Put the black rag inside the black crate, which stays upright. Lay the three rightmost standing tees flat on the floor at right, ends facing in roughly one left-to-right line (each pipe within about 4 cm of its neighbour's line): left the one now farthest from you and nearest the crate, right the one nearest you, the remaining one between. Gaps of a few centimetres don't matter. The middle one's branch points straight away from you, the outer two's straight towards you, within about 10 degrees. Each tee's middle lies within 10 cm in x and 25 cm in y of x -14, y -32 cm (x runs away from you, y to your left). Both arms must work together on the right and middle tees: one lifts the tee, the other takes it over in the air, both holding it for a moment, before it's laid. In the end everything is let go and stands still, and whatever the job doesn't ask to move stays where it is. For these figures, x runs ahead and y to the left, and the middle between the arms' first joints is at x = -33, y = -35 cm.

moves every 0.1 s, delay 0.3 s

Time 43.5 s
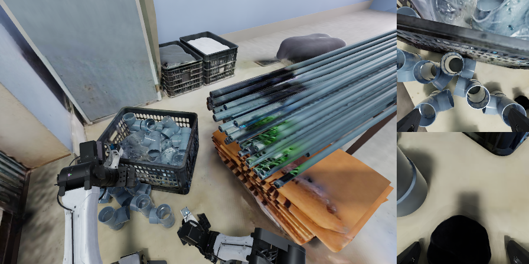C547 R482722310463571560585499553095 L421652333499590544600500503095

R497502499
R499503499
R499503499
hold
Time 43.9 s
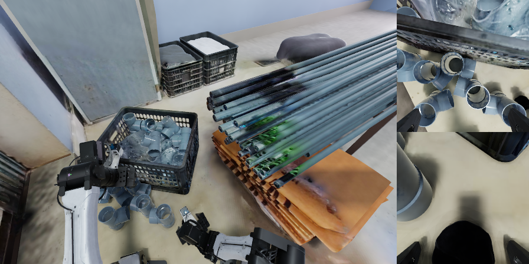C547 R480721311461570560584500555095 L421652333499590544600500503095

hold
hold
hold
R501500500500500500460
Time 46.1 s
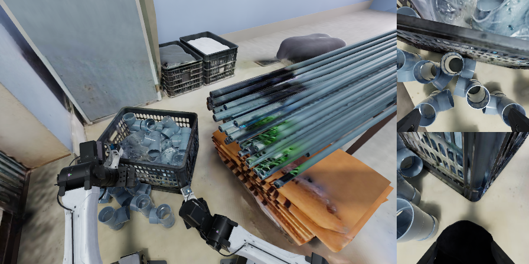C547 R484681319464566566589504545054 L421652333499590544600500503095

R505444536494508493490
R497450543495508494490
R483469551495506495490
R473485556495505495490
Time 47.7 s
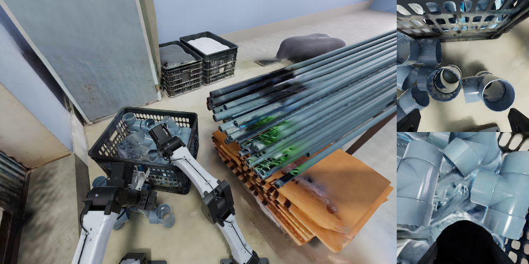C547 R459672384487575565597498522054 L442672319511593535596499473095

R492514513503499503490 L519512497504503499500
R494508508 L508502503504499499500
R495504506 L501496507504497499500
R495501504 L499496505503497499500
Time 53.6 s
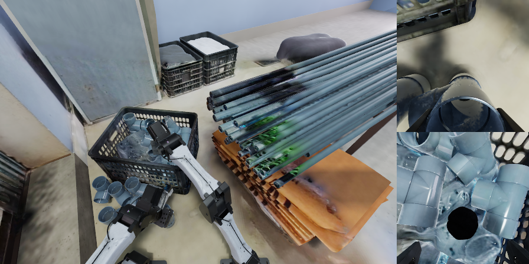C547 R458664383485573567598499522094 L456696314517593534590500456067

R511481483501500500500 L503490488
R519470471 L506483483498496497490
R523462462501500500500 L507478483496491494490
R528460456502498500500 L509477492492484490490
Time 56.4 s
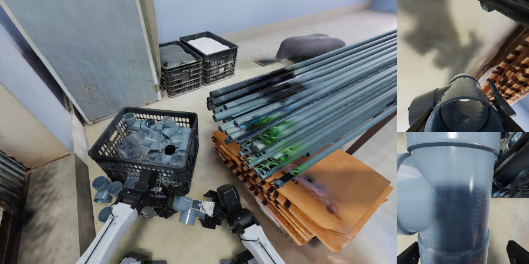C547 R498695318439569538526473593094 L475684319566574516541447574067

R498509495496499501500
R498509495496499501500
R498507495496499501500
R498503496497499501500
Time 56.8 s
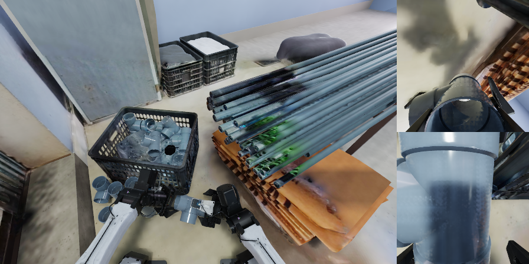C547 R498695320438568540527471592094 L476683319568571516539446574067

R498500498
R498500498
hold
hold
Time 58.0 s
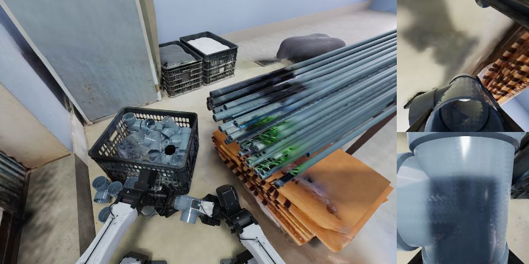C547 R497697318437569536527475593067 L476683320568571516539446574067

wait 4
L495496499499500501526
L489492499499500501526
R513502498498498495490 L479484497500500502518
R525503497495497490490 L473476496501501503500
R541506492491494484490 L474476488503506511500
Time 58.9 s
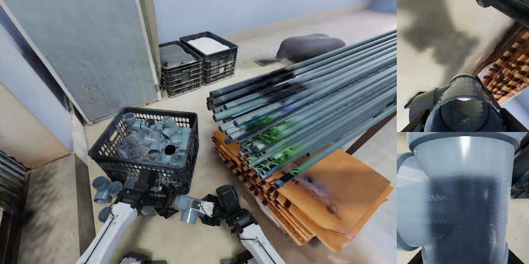C547 R497697318437569536526476593067 L476683319568571516539446575083

R548508487487490481490 L477479479503510519500
R558513480484487477490 L479488473504513528500
R563518474481484475490 L478495471505514534500
R562522471480483474490 L469503477506514538500
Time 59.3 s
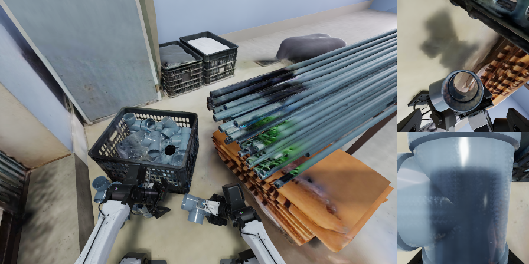C547 R507700318446578533525478594067 L468675320566573519541445573092

R559524471481483475490 L459507486507513541500
R540528475485486481490 L444515501509512542500
R525532480489489488490 L436520511509513542500
R512529485493493493490 L430523520509513541500
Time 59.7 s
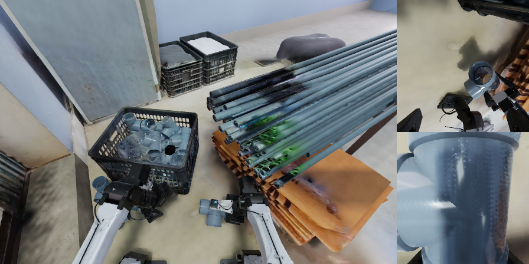C547 R527706316464592516515489598067 L464673313546587515565455561092

R506526489495495496490 L428527525508513539500
R504514494497497497490 L435525526507513535500
R503507497498498498490 L443520526507513531500
R502503495497499499490 L461510520506510523500
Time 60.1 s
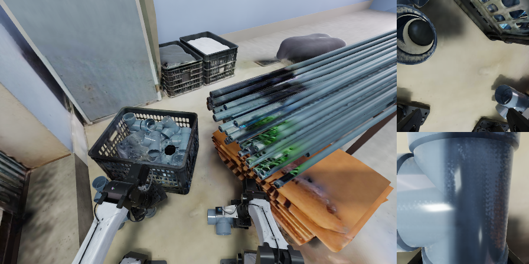C547 R534715311475597505505497600067 L449678316517597520584476548092

R501503492495499499490 L475503514505506516500
R501503490494500499490 L485499509504503510500
R501503489494500499490 L488499505502501507500
R500502490495500500490 L490500503501500506500
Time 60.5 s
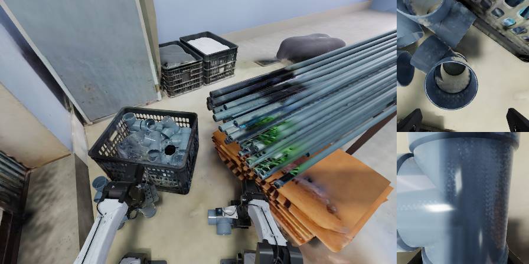C547 R535717313476597507503494600067 L436685322497597524592494538092

R500501491495500500490 L490500502501499506500
R499501493496500500490 L492501501500499505500
R500500495 L494501501500499503500
L497500500
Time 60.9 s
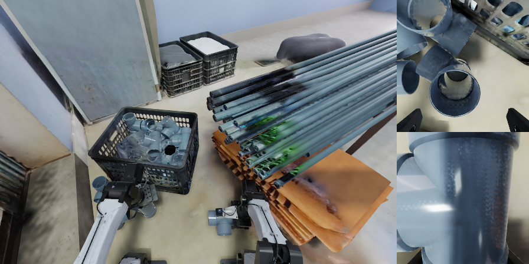C547 R535718312476597505503496600067 L434684323493596526594497535092

hold
hold
R500499502
R500499502
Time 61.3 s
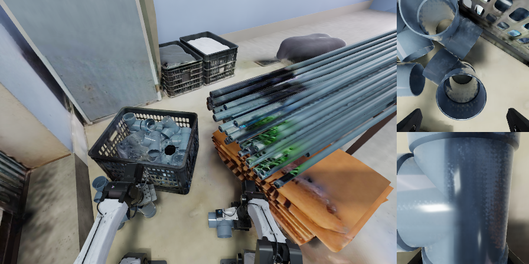C547 R535718310476597501503500600067 L432684324490596527593500536092

R500499502
R500499502
hold
R500499502
R500499502
R500499502501500500529 L498509502
R500499502501500500529 L496518505
R501494502501500500519 L496526506
R503488502 L498527508
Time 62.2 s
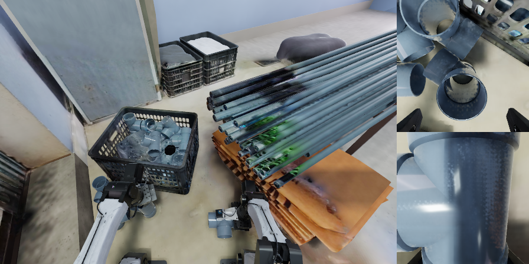C547 R535718310476597501503500600071 L432685324489596527593500536092

R505478501 L501521510503501499500
R507470498 L501515510504501499500
R508463495 L502507510504501499500
R509460492497498501500 L502502508504501499500
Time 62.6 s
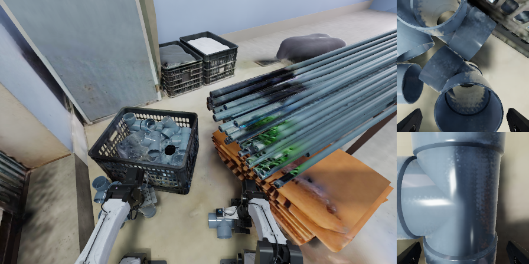C547 R536716311477597502503498600094 L430694323489597523593502537092

R505473490496498501500 L501499506503501499500
R501488488495498501500 L501499504
R497499487495498501500 L502499502
R498501490496498501500 L502500502
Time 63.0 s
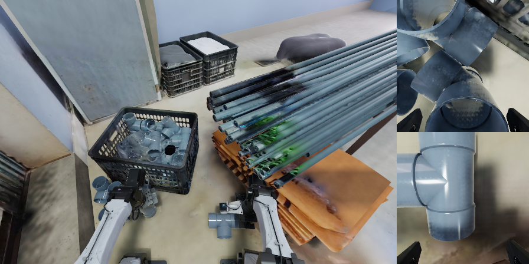C547 R539704313477597506505495600094 L430697325489596525593501537092

R499501494 L502500501
R499501495
R499501497
R499501498
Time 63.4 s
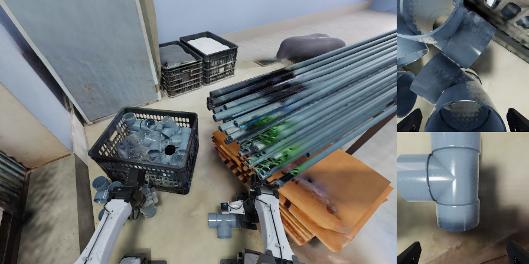C547 R539702311477597503504498600094 L430697325489596526593501537092

hold
hold
hold
L500499500500500500462
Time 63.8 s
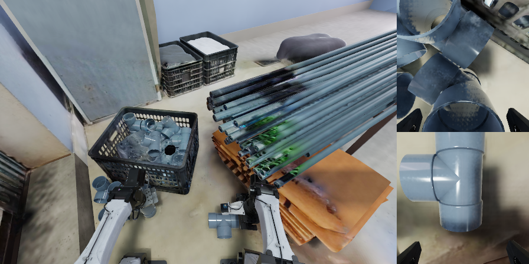C547 R539702310476597502503499600094 L431697325490596526593500536092

L500499500500500500462
L500499500500500500481
L500499500500500500488
L500499500500500500488
L500499500500500500488
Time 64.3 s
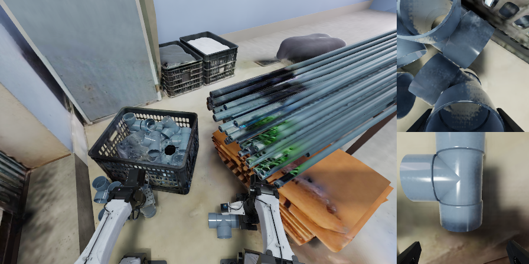C547 R539702310476597502503499600094 L431697325489596526593500536066

L503494496
L505490491
L512483484502502498490
L518477481504504495490
L524477484507509491490
L527480488508513487490
L532484492509518483490
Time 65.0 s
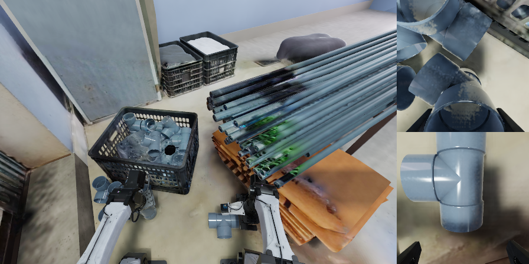C547 R539702310476597501503499600094 L432695322491596527594499534067

L535487494510523481490
R489497503498499506500 L538490495511527479490
R478494505496498511500 L539489498513528478490
R463490508493496519500 L542486501516529476490
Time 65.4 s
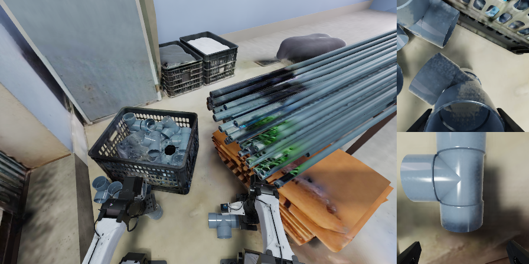C547 R539702310476597501503499600094 L440688318507593536597485521067

R453484512493495524500 L544483502518530475490
R443479514491495529500 L544481503519531475490
R437477514489495533500 L545479502520531475490
R432475514488495536500 L542478502520529475490
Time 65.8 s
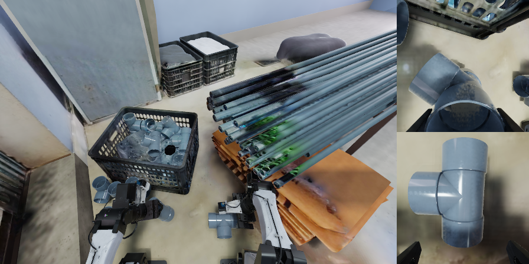C547 R533702311466594495498505600094 L449687315534586539593464497067

R429475513487495537500 L540477501519527476490
R428478509488495535500 L534477502518524478490
R428481507489496533500 L530477502516521480490
R437491502493499525500 L522481502513515485490
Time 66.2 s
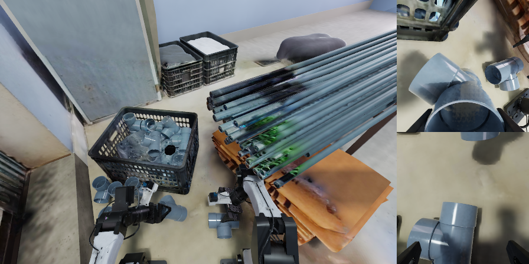C547 R514698315440578481487514598094 L460685314561570536579447470067

R446499501497501517500 L515485502509510490490
R459504500499503510500 L511487502507507493490
R468507501500504506500 L508489502506505494490
R480502506501505505500 L507489502505505494490
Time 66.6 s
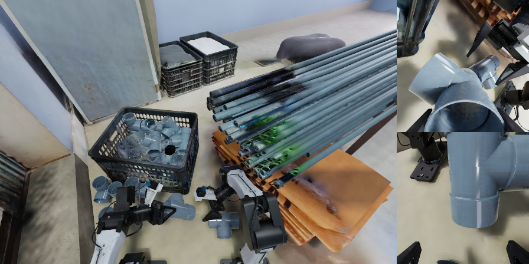C547 R494697315424556467474520594094 L466682314575557533565441452067

R488497509502504504500 L507490501504504494490
R493493509503503504500 L506492501503504495490
R495493506502502503500 L504494501502502497490
R496493505502502503500 L502497501
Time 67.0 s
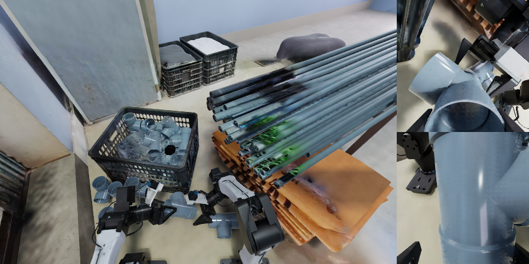C547 R485700313421552466474522594094 L467681314578554532563441449067

R496493504502501502500 L501498500
R497494503
R498496502
R499498501
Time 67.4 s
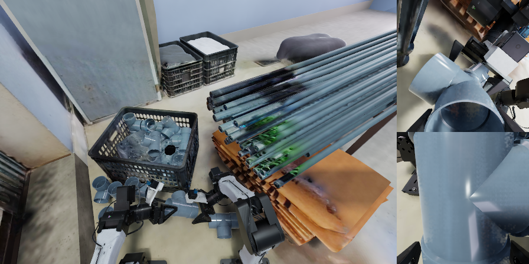C547 R484700314420551469476520595094 L468679314580551532559440446067

R499498501
R499499501
R499499501
hold
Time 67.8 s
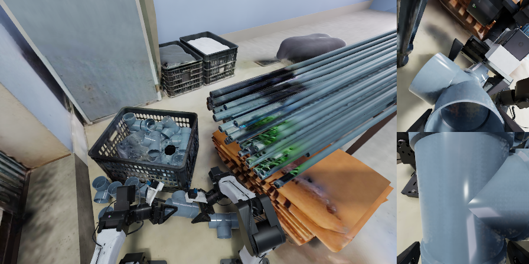C547 R484699314419550469476519595094 L468679314580551532559440446067

hold
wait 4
R501500501500500500460
R501500500500500500460
R501500500500500500480
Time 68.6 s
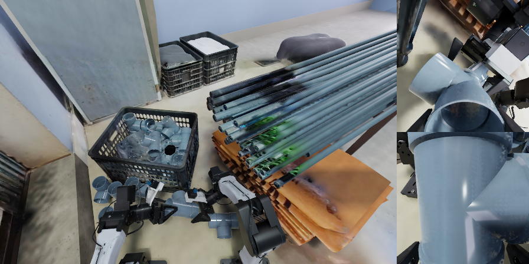C547 R484699315419550469476519595094 L468679314580551531559440446067

R500500501500500500489
R500500501500500500489
R500500501500500500489
hold
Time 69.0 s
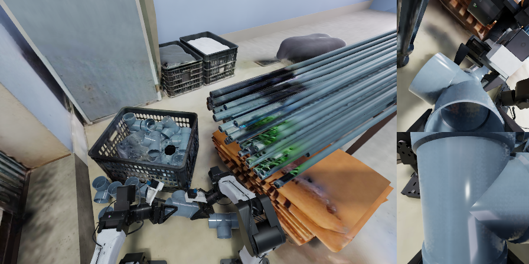C547 R484698315419550469476519595067 L468679315580551532559440446067

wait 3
L495497498499500500518
L491494497499500500518
R503502499502502495490 L482488495500500500514
R506504497505504489490 L475485494501500501500
R510504495508506481490 L467489496503495505500
R513505493510508475490 L464494496505491509500
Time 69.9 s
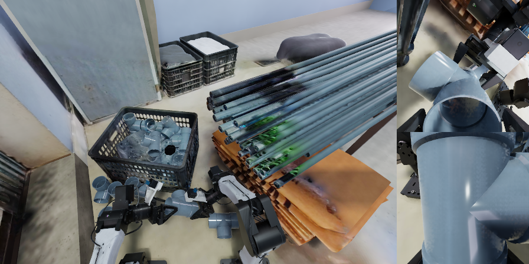C547 R484698315419550470476518595067 L467677314580551532560440447083

R516509493511510470490 L462503500507485513500
R520513494512512466490 L460508506508481517500
R523518495513514463490 L457513512508478520500
R526519498514516462490 L453520517507474521500
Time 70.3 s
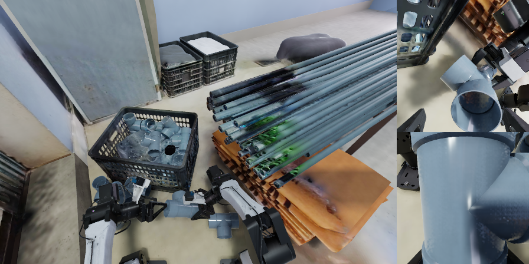C547 R485697314427565478482512598067 L456673316574553542567443453083

R528532500513516465490 L448524521506470521500
R530542502512516468490 L445522524507468521500
R527550505509513478490 L441519527508466522500
R519549510508509487490 L439515528510465522500
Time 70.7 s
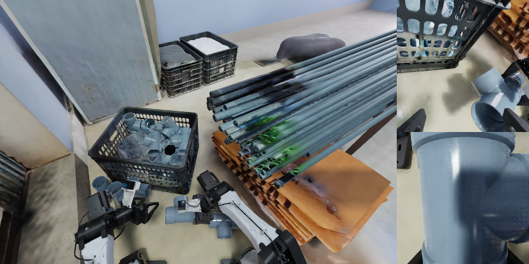C547 R489698310451587493492503600067 L445674318554558561584461463083

R510539514508506495490 L441512526510467522500
R502530515507504498490 L444508525511468521500
R499517514507503500490 L448503522510471519500
R498509513506502501490 L452500520510473517500
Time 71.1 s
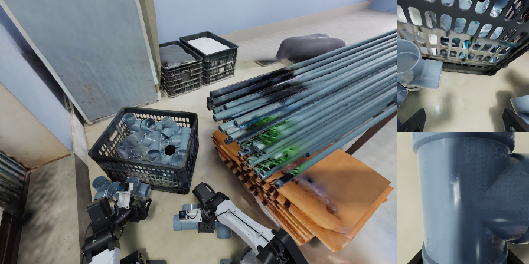C547 R496712307472596499501501600067 L432681323523561576597479487083

R499506510505502500490 L462496514509480513500
R501506507504502500490 L472495510507486509500
R502506505503502499490 L480495506506490506500
R503506504503502499490 L485497504504493505500
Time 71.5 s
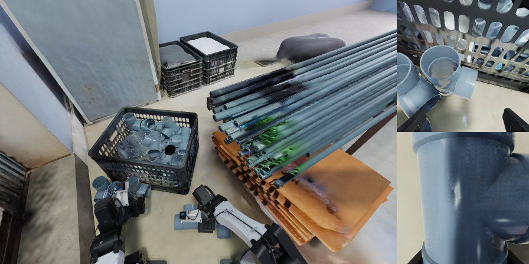C547 R496717309472596503502498600067 L422684328498558581600494507083

R503504504 L487499503503494504500
R501503504 L489500502503494504500
R500501503 L491500502502496503500
L494498502502497502500
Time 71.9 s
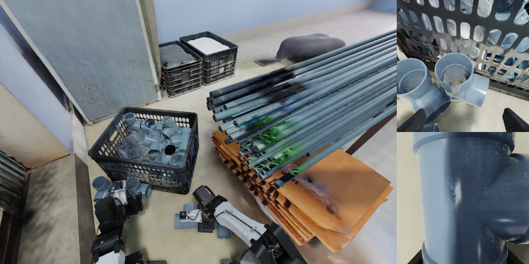C547 R496718310472596504502496600067 L419683330491555583599497513083

L497497502
hold
hold
hold
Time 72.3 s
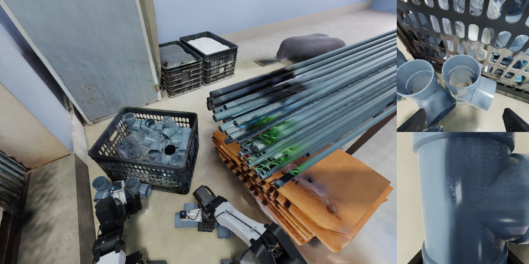C547 R496718311473596507503494600067 L417683330486553583599500517083

L501502499
L501502499
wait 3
R500500499499500500529 L499505507499500500495
R500500499499500500529 L497509515499500500495
R502495499499500500519 L495513523
